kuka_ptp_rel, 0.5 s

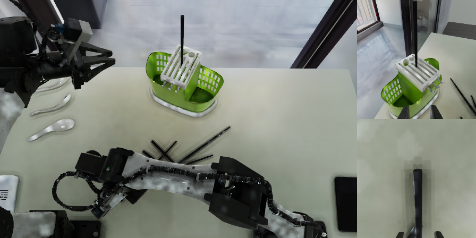R joints 75 132 110 -66 3 -62, 128 128 44, 7 2 -100, 68 73 6, 28. L joints 0 84 73 -25 64 32, 366 160 317, 36 -89 -26, -93 -38 0, 20. Camera -21 2 840, 41 -1 -91, 0 -100 1

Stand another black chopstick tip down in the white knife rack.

R: PTP_REL {A1 0.13, A2 4.55, A3 1.96, A4 -0.59, A5 0.13, A6 0.12}
R: GRIP(28.0)
L: GRIP(21.0)
